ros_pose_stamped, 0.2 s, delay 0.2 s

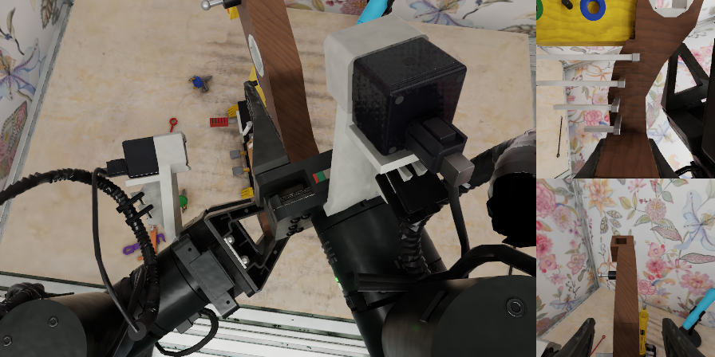R 284 -2 541, 87 48 -7, 48 -88 -4, 60. L 218 -7 461, 68 -73 5, -25 -17 95, 33. Camera 159 1 764, 25 4 -97, 13 -99 -1
right_pose: {position: {x: 0.2840, y: -0.0018, z: 0.5405}, orientation: {x: -0.711, y: -0.168, z: -0.658, w: 0.184}}
right_gripper: {position: 0.0596}
left_pose: {position: {x: 0.2183, y: -0.0073, z: 0.4607}, orientation: {x: 0.672, y: 0.152, z: 0.362, w: 0.628}}
left_gripper: {position: 0.0328}

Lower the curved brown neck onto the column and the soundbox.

right_pose: {position: {x: 0.2984, y: 0.0089, z: 0.5399}, orientation: {x: -0.712, y: -0.173, z: -0.658, w: 0.174}}
right_gripper: {position: 0.0601}
left_pose: {position: {x: 0.2184, y: -0.0083, z: 0.4580}, orientation: {x: 0.675, y: 0.150, z: 0.360, w: 0.627}}
left_gripper: {position: 0.0000}
